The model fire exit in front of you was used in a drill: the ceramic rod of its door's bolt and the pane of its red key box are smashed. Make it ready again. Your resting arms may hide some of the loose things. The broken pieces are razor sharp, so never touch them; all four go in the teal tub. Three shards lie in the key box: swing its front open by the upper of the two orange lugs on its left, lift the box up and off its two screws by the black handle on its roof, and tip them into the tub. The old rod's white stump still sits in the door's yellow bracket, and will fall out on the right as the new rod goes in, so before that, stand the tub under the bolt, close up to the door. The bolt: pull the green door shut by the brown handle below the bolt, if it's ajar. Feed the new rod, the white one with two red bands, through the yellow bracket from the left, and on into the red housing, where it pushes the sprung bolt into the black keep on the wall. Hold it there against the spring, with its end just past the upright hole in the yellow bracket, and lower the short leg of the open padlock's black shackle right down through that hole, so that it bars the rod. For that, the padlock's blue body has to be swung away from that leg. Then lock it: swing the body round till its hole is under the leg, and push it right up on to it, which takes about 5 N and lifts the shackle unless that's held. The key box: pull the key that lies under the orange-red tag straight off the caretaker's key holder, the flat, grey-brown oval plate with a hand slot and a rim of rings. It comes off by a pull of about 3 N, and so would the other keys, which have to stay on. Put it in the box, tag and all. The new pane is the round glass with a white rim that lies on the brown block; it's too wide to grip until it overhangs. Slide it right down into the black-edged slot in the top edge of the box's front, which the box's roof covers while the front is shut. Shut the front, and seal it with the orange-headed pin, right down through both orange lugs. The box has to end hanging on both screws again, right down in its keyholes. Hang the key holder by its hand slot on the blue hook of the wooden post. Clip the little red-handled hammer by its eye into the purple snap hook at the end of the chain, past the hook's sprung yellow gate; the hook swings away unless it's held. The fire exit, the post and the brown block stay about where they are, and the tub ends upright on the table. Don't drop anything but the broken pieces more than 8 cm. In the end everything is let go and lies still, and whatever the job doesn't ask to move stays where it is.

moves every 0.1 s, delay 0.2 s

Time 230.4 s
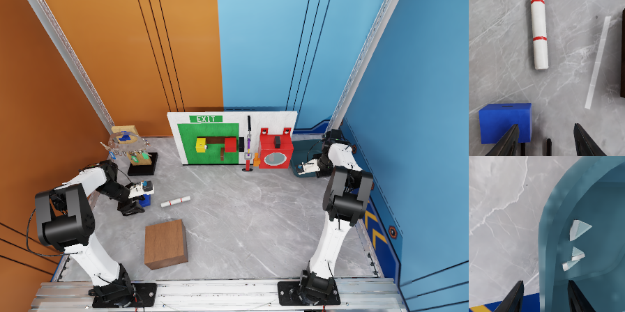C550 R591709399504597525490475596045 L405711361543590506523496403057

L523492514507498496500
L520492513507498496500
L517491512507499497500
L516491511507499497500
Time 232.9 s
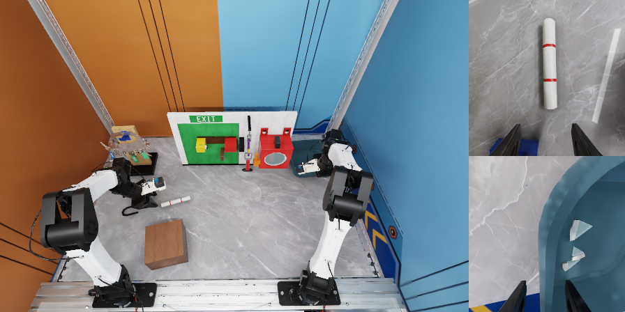C550 R591709399504597525490475596036 L415710366546588514526502403048

R500500500501500500488 L500501499499500500495
R500500499500500500488
R499499499500500500488
R500498499500500500491
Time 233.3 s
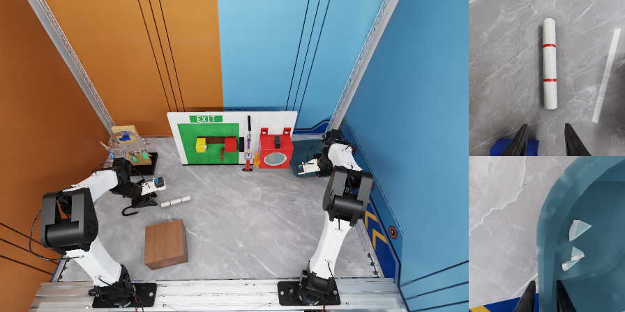C550 R591709399504597526490475596015 L415710366546588514526502403038

R500498499500500500493
R500498499500500500494
R499498500500500500495
R500498499500500500495
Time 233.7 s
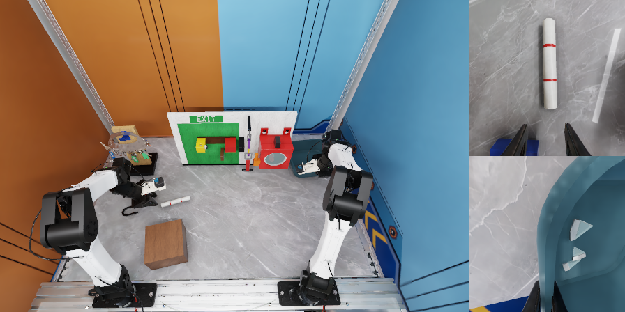C550 R591709399504597526490475596011 L415710366546588514526502403038

R500498499500500500504 L505509499500499500500
L510518499
L513525499
L513526503
L510525508
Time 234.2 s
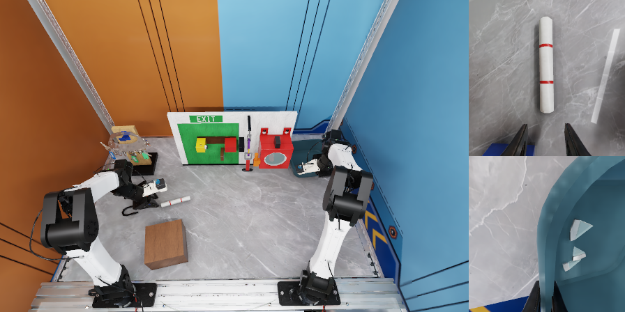C550 R591709399504597526490475596011 L418714364547588512525500403038

L509525509
R501490497 L505518508
R502481495 L502511506
R501476482 L499507505
